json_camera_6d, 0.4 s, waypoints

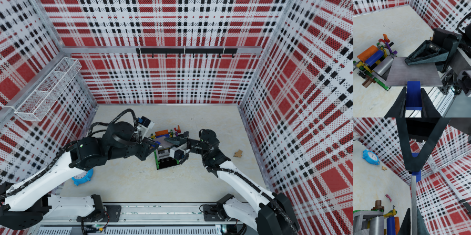R -41 102 675, -97 -18 18, 12 -95 -30, 5. L -89 109 620, 66 3 75, 72 29 -64, 18. Camera 879, 0 -65 -76
{"right": {"position": [-0.041, 0.102, 0.675], "rotation": [-0.226, 0.266, -0.937, 0.120, -0.947, -0.298], "gripper": 0.005}, "left": {"position": [-0.089, 0.109, 0.620], "rotation": [0.236, -0.956, -0.173, 0.715, 0.291, -0.635], "gripper": 0.018}}

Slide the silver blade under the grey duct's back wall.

{"right": {"position": [-0.032, 0.104, 0.673], "rotation": [-0.224, 0.267, -0.937, 0.118, -0.947, -0.298], "gripper": 0.019}, "left": {"position": [-0.088, 0.109, 0.618], "rotation": [0.233, -0.957, -0.176, 0.709, 0.291, -0.642], "gripper": 0.000}}
